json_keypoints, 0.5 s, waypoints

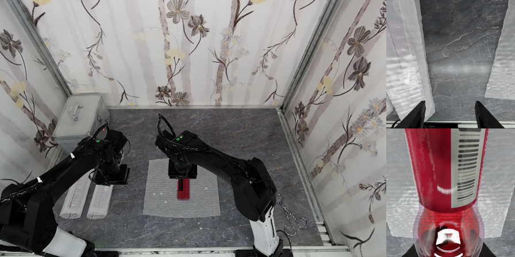R 275 -23 110, 9 -1 -100, -1 -100 1, 49. L 251 230 103, 0 0 -100, 0 -100 0, 62. Camera -120 -48 891, 63 -1 -78, -1 -100 1
{"right": {"points": [264.2, -21.6, 230.0, 275.0, 11.7, 110.2, 274.6, -57.1, 110.8]}, "left": {"points": [251.4, 229.7, 223.1, 251.1, 188.7, 103.1, 251.2, 270.9, 103.2]}}

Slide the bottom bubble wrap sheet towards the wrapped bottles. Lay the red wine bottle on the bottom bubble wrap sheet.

{"right": {"points": [278.1, -14.9, 196.0, 275.4, 8.4, 75.7, 275.7, -41.2, 76.4]}, "left": {"points": [251.3, 230.0, 223.1, 250.7, 188.9, 103.2, 250.8, 270.9, 103.1]}}
